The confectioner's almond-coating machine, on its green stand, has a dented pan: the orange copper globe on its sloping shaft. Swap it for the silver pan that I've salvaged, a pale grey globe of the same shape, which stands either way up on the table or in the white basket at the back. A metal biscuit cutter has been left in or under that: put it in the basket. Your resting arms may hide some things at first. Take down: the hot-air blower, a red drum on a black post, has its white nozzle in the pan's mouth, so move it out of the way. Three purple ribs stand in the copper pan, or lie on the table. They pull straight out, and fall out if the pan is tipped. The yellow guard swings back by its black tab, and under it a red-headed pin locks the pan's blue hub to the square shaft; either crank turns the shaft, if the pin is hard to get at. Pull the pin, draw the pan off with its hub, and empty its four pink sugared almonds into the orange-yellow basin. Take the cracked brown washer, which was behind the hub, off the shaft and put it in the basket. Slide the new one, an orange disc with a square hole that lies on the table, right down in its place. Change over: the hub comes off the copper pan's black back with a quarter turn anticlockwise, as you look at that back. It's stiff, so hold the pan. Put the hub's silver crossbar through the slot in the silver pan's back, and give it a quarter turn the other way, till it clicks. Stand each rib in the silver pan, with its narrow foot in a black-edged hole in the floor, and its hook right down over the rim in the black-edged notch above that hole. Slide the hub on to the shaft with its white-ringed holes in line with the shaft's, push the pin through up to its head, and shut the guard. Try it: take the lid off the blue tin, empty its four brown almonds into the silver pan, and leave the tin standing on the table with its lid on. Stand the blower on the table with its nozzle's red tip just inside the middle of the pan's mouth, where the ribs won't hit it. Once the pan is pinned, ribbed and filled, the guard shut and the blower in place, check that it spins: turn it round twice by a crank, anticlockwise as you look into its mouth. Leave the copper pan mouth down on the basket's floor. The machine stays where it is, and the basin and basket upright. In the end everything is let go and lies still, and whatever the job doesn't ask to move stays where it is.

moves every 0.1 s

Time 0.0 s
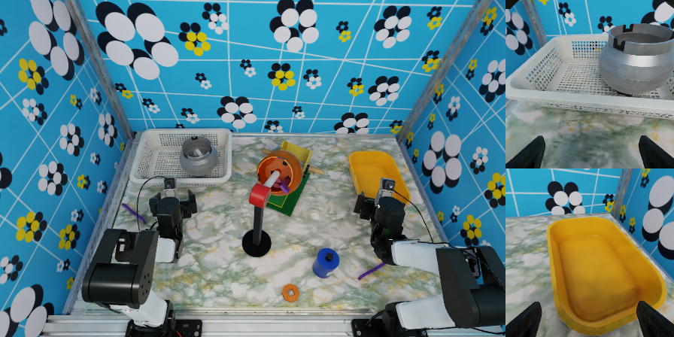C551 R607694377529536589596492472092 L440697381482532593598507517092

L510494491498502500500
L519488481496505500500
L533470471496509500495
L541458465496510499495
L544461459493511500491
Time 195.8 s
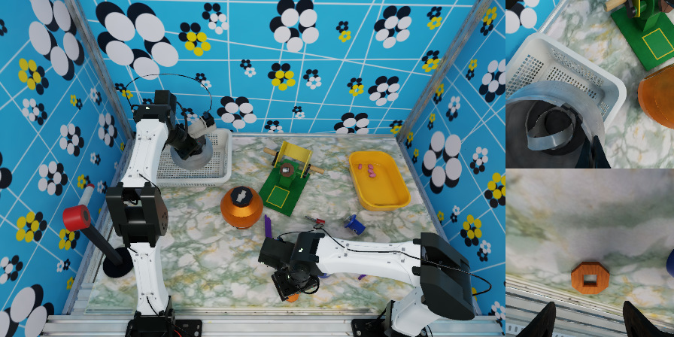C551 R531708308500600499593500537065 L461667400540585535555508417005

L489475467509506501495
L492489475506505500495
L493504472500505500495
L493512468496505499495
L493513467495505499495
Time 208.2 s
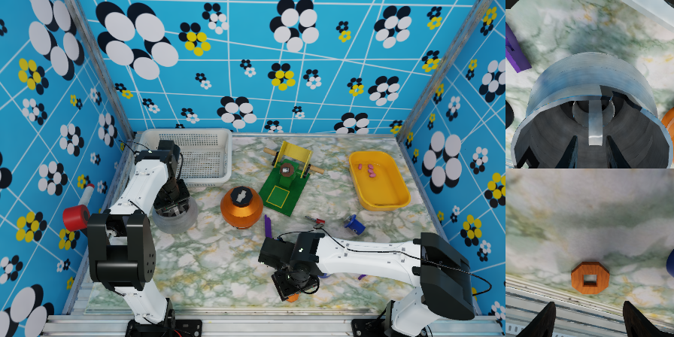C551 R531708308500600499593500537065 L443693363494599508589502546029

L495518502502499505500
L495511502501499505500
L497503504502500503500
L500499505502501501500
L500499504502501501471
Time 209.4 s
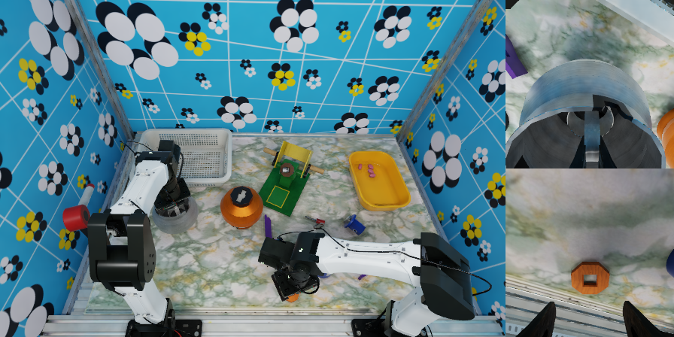C551 R531708308500600499593500537065 L443691366495599512589499546012

L494460495498499505490
L492462491496499505490
L491464488495498505490
L495464490499500503490
L500465491502501502490
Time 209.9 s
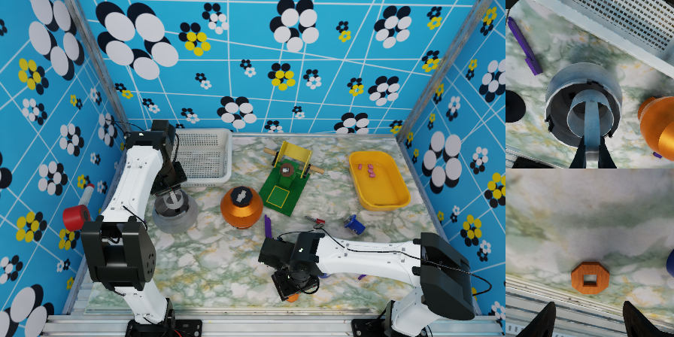C551 R531708308500600499593500537065 L444674367495599516589498546012

L500478491
L499487492
L497494493
L497498496
L498498497
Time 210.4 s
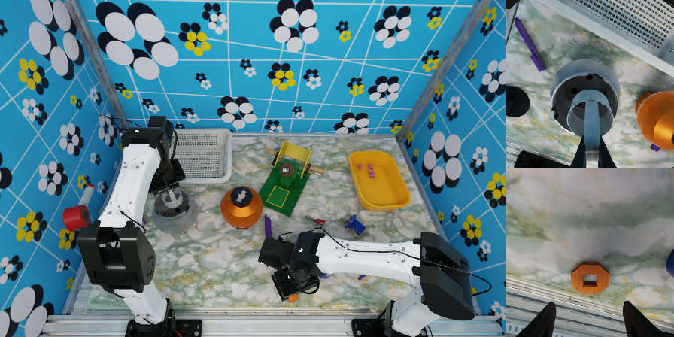C551 R531708308500600499593500537065 L444671365495599516589497546012

L498498498
L498498498
L497498498
L497498498
L497498498
L498498498
L498498498
L497498498
L497498498
L497498498
L497498499
L497498499
L497498499
L497498499
L497498499
L497498499
L498498499
hold
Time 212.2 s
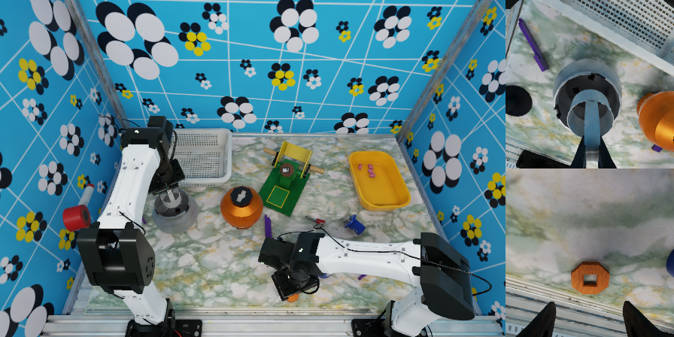C551 R531708308500600499593500537065 L443670365493598516589498546012

hold
hold
L497488509
L494477518501502501490
L490479532
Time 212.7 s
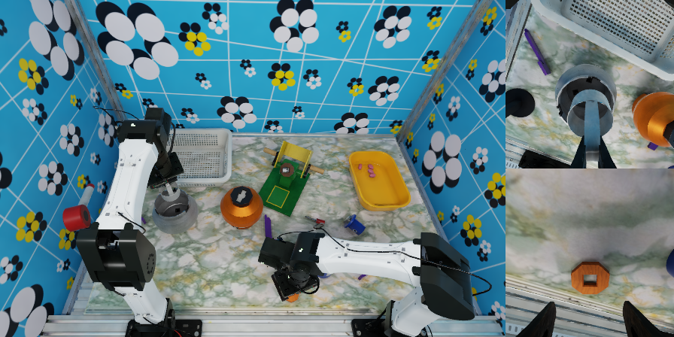C551 R531708308500600499593500537065 L443662368493597521589497545012

L488496537498503501490
L485511538495502501490
L488515525494502501490
L488516527498502501490
L487516531502502502490
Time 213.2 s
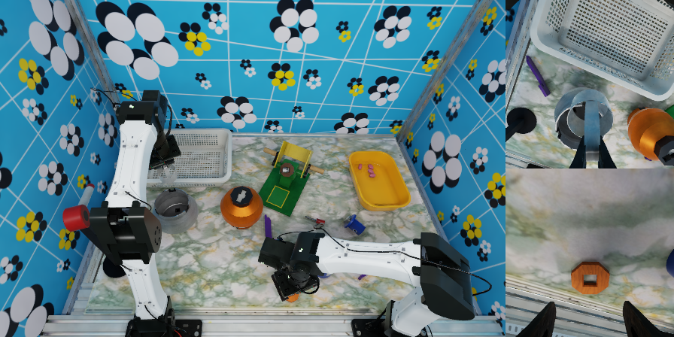C551 R531708308500600499593500537065 L439661381492597523591498542012

L484518541505501503490
L485519540505501503490
L485525541505501503490
L484529541506502503490
L482534545507502503490
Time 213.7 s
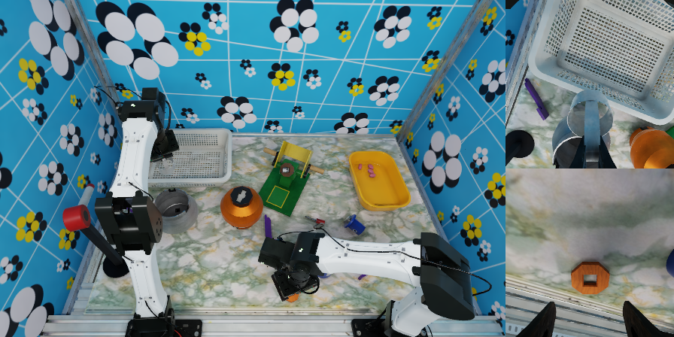C551 R531708308500600499593500537065 L436665391489595529592498540012

L485532537505502502490
L485536537503501502490
L484538539502501502490
L483540541502501502490
L483547534500501502490
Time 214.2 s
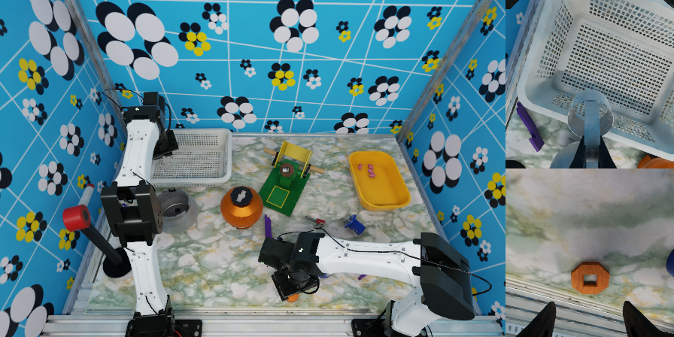C551 R531708308500600499593500537065 L431676404488594532592499538012

L484549526498501501490
L485552519496501501490
L488546514496500501490
L491549510495500500490
L493549508496500500490
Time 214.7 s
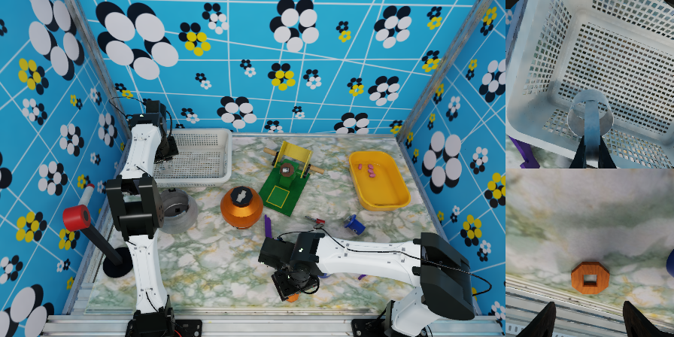C551 R531708308500600499593500537065 L428688408487594530593501537012

L494546507
L494545506499500500490
L494540506
L494534507
L494523508
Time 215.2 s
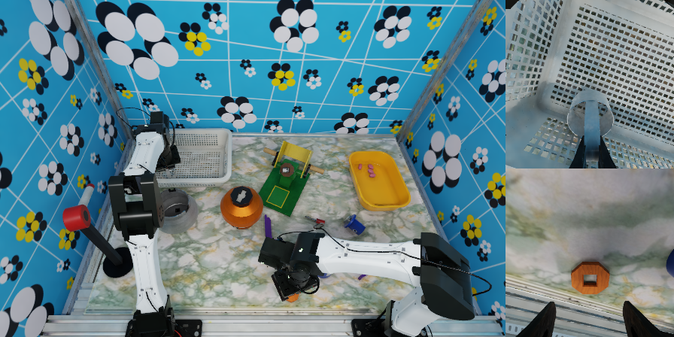C551 R531708308500600499593500537065 L428698408487595529593502536012

L494518507
L494517505500499500529
L495518502499499500529
L495518501498499500521
L495518500
